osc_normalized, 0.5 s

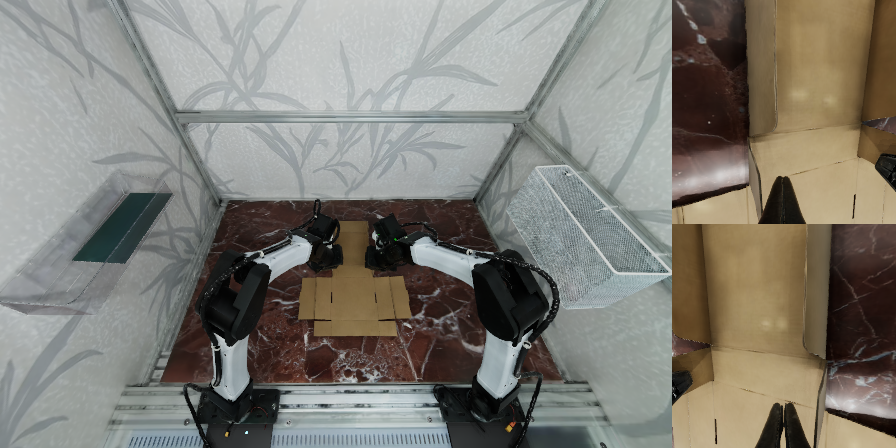R 385 -54 55, 26 38 -89, -1 -92 -40, 0. L 389 58 55, 26 -37 -89, 1 -92 38, 0. Camera -49 60 798, 64 0 -77, -1 -100 0

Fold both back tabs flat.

[-0.001, -0.197, -0.081, 0.003, -0.004, -0.002, 1.00, -0.010, 0.178, -0.083, 0.006, 0.003, -0.006, 1.00]
